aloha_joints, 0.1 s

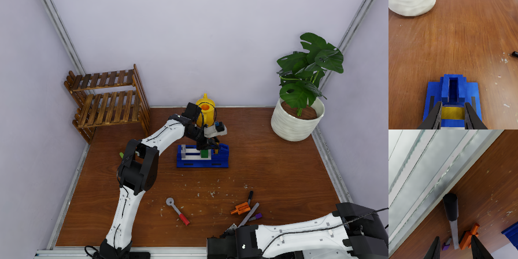R joints 88 84 47 -53 21 -42, 65 -81 58, 35 0 -94, 70 66 26, 37. L joints -26 134 112 -40 44 53, 435 -44 100, -2 -77 -63, -100 2 1, 28. Camera -108 43 882, 63 1 -78, 0 -100 -1
[-0.458, 2.334, 1.960, -0.697, 0.776, 0.920, 0.31, 1.534, 1.457, 0.828, -0.928, 0.372, -0.739, 0.41]

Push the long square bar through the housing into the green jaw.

[-0.458, 2.334, 1.960, -0.697, 0.776, 0.920, 0.27, 1.576, 1.500, 0.872, -0.989, 0.417, -0.703, 0.42]
